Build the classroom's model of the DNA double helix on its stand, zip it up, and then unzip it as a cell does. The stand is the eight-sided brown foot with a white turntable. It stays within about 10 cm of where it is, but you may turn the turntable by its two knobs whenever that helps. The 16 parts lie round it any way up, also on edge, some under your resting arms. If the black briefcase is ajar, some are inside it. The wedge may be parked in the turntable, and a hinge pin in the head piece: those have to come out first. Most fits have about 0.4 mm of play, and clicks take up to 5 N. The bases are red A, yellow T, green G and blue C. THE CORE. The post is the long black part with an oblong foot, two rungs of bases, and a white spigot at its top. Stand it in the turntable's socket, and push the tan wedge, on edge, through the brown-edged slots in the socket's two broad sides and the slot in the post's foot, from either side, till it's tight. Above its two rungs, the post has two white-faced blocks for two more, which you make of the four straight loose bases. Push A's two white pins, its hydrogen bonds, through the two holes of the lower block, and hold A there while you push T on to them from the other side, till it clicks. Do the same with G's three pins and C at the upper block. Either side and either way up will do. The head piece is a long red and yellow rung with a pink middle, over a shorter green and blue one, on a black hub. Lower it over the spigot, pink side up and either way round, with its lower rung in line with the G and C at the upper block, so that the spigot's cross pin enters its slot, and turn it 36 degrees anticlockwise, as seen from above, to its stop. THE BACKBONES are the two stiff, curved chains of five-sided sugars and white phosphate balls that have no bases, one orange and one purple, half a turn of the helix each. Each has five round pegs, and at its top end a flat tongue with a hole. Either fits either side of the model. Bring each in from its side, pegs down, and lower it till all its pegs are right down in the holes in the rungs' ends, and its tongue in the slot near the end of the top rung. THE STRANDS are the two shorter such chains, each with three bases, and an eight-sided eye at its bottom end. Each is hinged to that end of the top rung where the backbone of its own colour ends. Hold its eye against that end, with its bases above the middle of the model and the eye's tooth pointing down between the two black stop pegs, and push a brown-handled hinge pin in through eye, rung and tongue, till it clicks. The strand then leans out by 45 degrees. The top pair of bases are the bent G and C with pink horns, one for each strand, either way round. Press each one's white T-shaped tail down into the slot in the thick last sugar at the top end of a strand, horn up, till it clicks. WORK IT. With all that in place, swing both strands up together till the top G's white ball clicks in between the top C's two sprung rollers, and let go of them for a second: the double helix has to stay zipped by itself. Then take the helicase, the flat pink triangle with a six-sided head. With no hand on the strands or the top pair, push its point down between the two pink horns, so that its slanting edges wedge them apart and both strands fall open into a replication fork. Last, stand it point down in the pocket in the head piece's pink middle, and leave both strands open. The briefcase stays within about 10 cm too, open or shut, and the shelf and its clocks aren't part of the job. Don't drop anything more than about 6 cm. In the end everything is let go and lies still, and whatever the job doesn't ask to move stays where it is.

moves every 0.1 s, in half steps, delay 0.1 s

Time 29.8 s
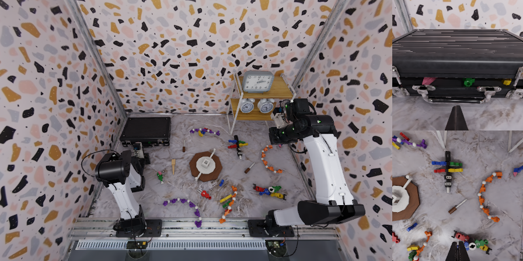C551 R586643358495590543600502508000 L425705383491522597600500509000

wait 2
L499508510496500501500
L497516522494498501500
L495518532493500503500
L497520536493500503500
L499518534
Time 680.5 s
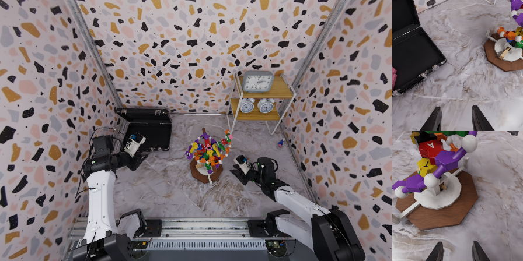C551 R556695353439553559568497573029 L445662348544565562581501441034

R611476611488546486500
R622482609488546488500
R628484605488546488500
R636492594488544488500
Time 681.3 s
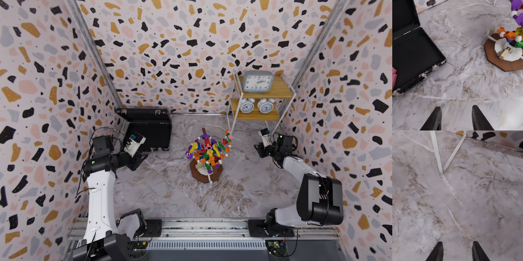C551 R598691386478564574595496531029 L445662348544565562581501441034

R659512549485540492500
R658518537487538492500
R657520531487536494500
R635518519489530494500
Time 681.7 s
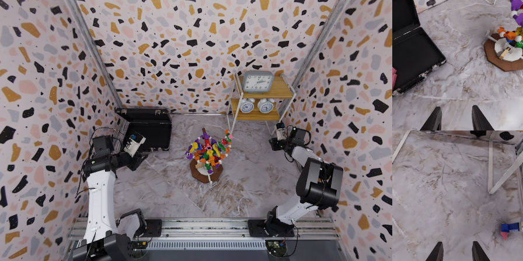C551 R624693394496568573599495510029 L445662348544565562581501441034

R613514514491524495500
R582510508494516497500
R564508505494512497500
R540508504494506497500
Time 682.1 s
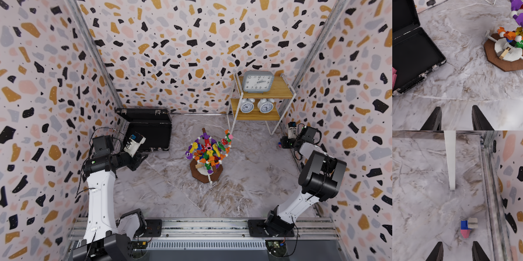C551 R639695396505570571600495498029 L445662348544565562581501441034

R522504501496504497500
R512502502
R510502501
R510502501
R510502501
R508502501
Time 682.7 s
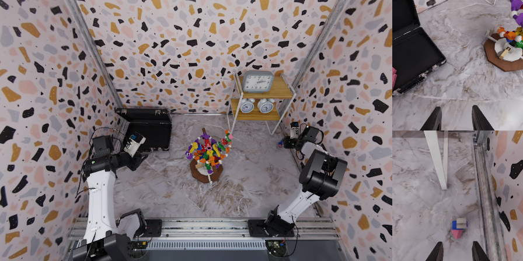C551 R641696397507570571600494497029 L445662348544565562581501441034

R508502499
R504502499
hold
hold
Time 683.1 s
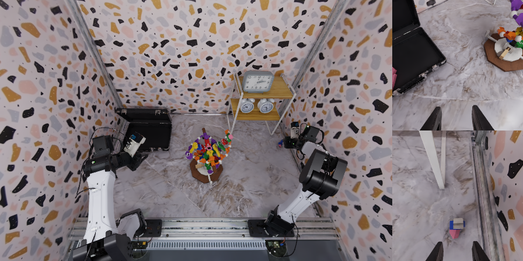C551 R641696397507571570600493496029 L445662348544565562581501441034

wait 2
R504508517
R508516527502502498500
R508518531
R502520527
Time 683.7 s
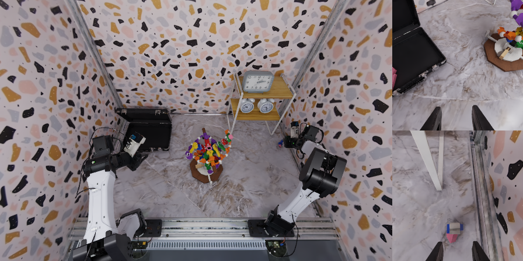C551 R643699399508572569600493496029 L445662348544565562581501441034

R500510526
R496506526506500499500
R492504525
R491506523
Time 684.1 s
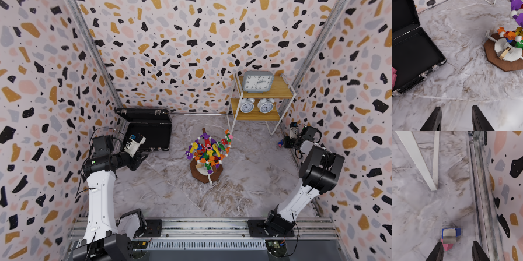C551 R644702400509572569600492495029 L445662348544565562581501441034

R491510521
R491510521502500502500
R491504521
R491498517
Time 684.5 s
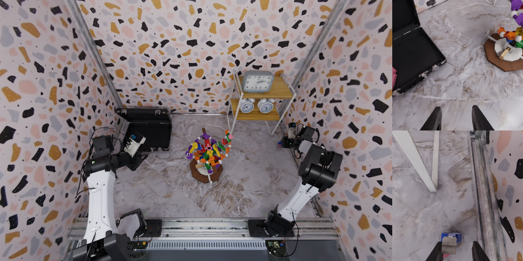C551 R644704402508572569600493496029 L445662348544565562581501441034

R490496511
R490496511
R491496509
R491496509
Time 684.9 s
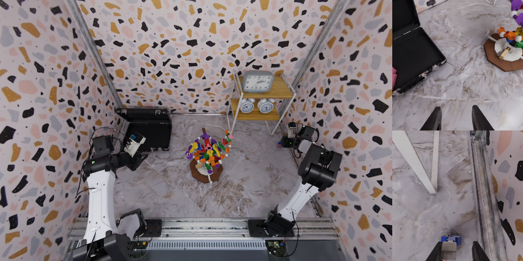C551 R644704403508572569600493496029 L445662348544565562581501441034

R493496509
R495498505
hold
hold
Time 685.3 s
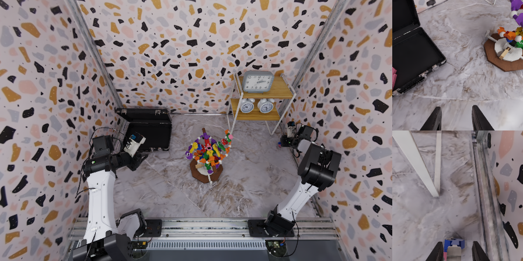C551 R643704404508571570600493496029 L445662348544565562581501441034

hold
hold
hold
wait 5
R498502498498498500471
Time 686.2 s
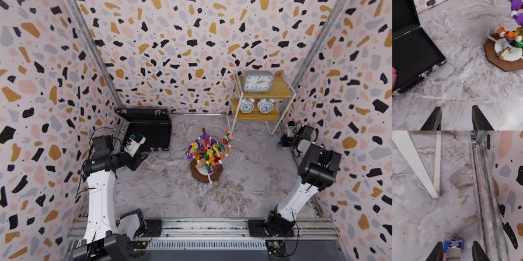C551 R643703404508571570600493495029 L445662348544565562581501441034

R498502498498498500471
R498502498498498500488
R498502498500500500488
R498502498500500500488
R497492493496500501490
R494484489493500503490
R495466491
